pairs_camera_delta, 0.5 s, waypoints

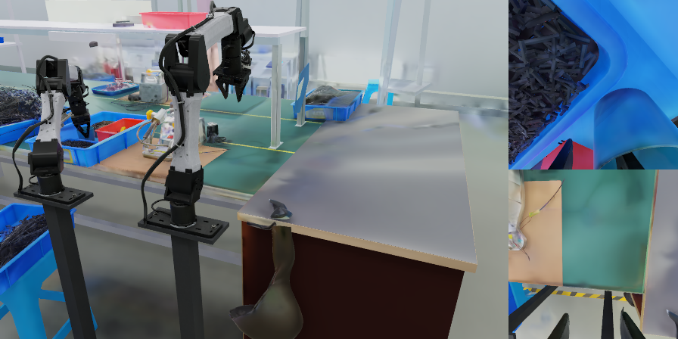R -68 -229 1262, 0 75 67, 92 27 -30, 39. L -688 -146 1650, 9 89 45, -36 -39 85, 33. Camera 556, 0 -92 -40

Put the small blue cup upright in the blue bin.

R: rotation rx=+0.1 ry=+0.0 rz=+0.1 grip=+1 | L: position x=+3 y=-55 z=-22 rotation rx=+4.1 ry=+0.7 rz=+0.2 grip=+1
